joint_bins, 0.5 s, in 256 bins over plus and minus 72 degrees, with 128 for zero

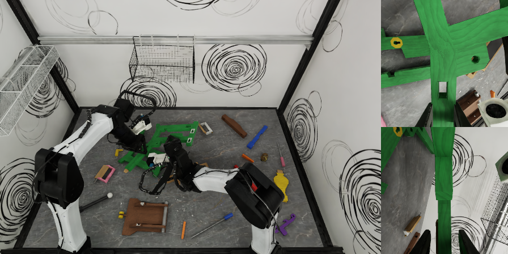R joints 46 107 58 30 29 -91, 408 15 160, 92 27 -28, 21 26 94, 34. L joints -17 113 100 -70 22 10, 371 134 147, 1 -39 -92, -46 -82 34, 26. Camera -125 -53 897, 64 -1 -77, -1 -100 1

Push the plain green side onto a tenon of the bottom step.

128 128 128 128 128 128 0 128 128 127 129 128 128 103
